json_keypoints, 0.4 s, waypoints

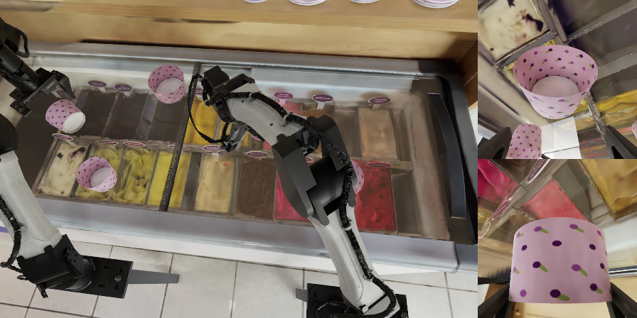R 448 -69 66, 44 -36 -82, 64 77 1, 88. L 401 485 121, -8 -15 -99, 89 -45 0, 93. Camera 28 -88 730, 40 9 -91, 11 -99 -5
{"right": {"points": [395.2, -26.3, 164.4, 413.4, -111.0, 65.3, 482.9, -27.9, 66.2]}, "left": {"points": [410.4, 503.0, 239.7, 451.8, 459.4, 121.5, 350.7, 509.9, 121.5]}}

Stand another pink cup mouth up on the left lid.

{"right": {"points": [395.1, -26.2, 199.9, 414.1, -110.2, 100.8, 482.3, -28.7, 101.8]}, "left": {"points": [410.5, 503.0, 239.7, 452.2, 459.4, 121.4, 350.6, 510.1, 121.4]}}
